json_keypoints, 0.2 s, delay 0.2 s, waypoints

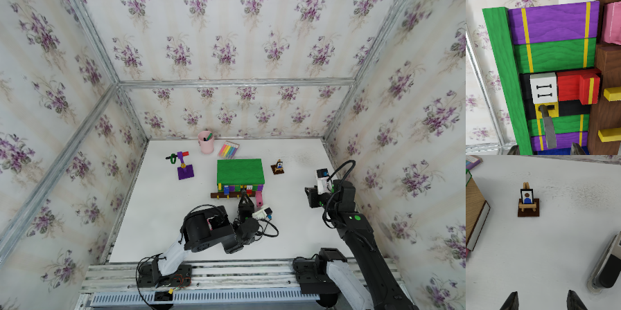R 277 -293 179, 80 11 -59, 13 -99 0, 43. L 292 -17 86, 100 1 -4, -5 4 -100, 40. Camera -118 48 884, 64 -2 -77, -2 -100 0
{"right": {"points": [180.5, -305.8, 249.6, 272.4, -261.9, 178.8, 280.6, -324.1, 178.8]}, "left": {"points": [172.2, -18.0, 90.9, 290.7, -15.6, 55.4, 293.5, -18.2, 115.7]}}

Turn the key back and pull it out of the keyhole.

{"right": {"points": [180.0, -306.1, 249.5, 271.4, -261.2, 178.4, 280.1, -324.7, 178.3]}, "left": {"points": [180.0, -19.3, 88.6, 298.4, -14.8, 52.5, 301.3, -17.3, 113.9]}}
